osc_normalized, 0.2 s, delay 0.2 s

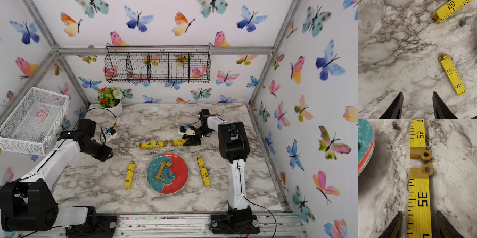R 418 -103 21, -6 73 -68, 100 8 -1, 45. L 286 276 125, 28 -17 -94, -49 -87 2, 43. Camera -121 -63 884, 63 -1 -77, -1 -100 0

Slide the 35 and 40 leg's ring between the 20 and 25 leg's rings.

[-0.002, -0.094, 0.046, -0.297, -0.002, 0.000, 0.02, 0.000, 0.000, 0.000, 0.000, 0.000, 0.000, 0.07]
